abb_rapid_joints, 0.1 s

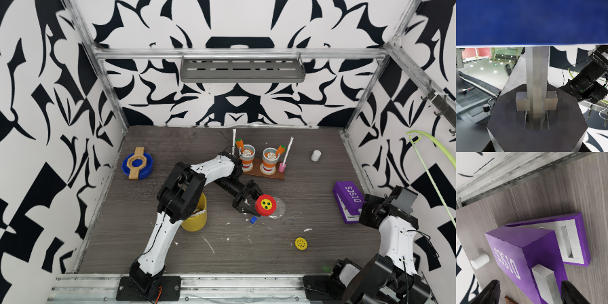R joints -40 60 37 -33 -14 74, 232 -445 108, 58 -17 -80, -75 27 -60, 52. L joints -39 131 99 -84 86 -61, 210 -67 157, -63 -77 -7, 77 -64 1, 48. Camera -151 59 883, 64 -1 -77, -1 -100 1
T_ROB_R: MoveAbsJ [-39.8,59.6,36.9,-33.4,-13.5,74.0], vmax, fine, tool0;
T_ROB_R: g_MoveTo 51.6;
T_ROB_L: MoveAbsJ [-38.6,130.9,98.5,-84.4,85.7,-60.6], vmax, fine, tool0;
T_ROB_L: g_MoveTo 47.9;

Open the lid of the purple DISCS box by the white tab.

T_ROB_R: MoveAbsJ [-34.5,65.2,49.7,-39.8,-9.9,79.5], vmax, fine, tool0;
T_ROB_R: g_MoveTo 52.2;
T_ROB_L: MoveAbsJ [-38.6,130.9,98.5,-84.2,85.7,-60.7], vmax, fine, tool0;
T_ROB_L: g_MoveTo 5.1;
